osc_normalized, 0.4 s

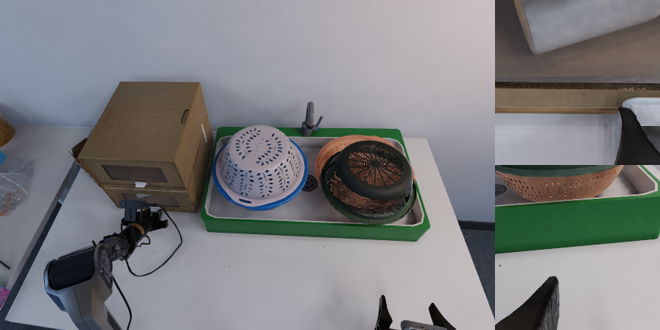R 176 -301 141, 95 -7 -31, -8 -100 -1, 100. L 437 410 20, 79 0 -61, -1 -100 -1, 31. Camera -6 -2 889, 60 11 -79, 9 -99 -6

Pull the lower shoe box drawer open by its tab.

[0.000, 0.000, 0.000, 0.000, 0.000, 0.000, -1.00, -0.168, -0.003, -0.002, 0.001, -0.010, 0.000, 1.00]
